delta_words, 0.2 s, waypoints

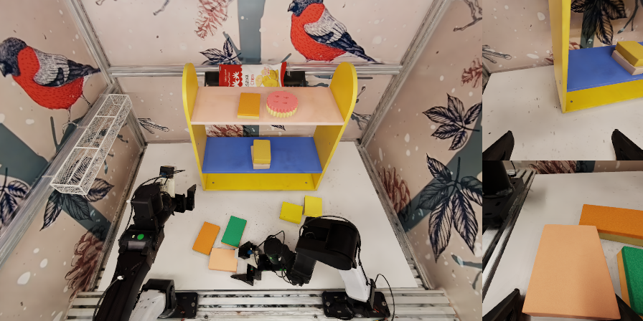R -25 886 252, -91 40 8, 9 1 100, 86. L -205 641 427, 19 37 91, 98 0 -20, 93. Camera 898, -1 77 64, 100 1 0

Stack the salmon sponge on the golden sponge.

R left 7 up 5 away 7 tipaway 1 cw 2 tipleft 1 close 5 L right 0 open 1
